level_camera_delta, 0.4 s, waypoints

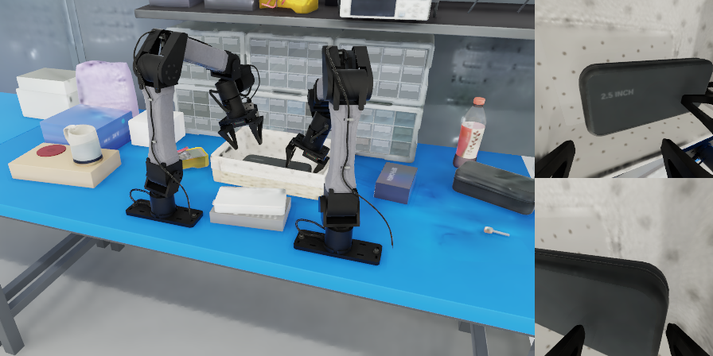R 95 587 1125, -33 94 12, 87 35 -34, 75. L -61 528 1183, 32 94 -12, 88 -35 -33, 80. Camera 635, 0 48 88, 100 0 0

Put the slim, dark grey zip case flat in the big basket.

R468496522502502500499 L483461496498502500499
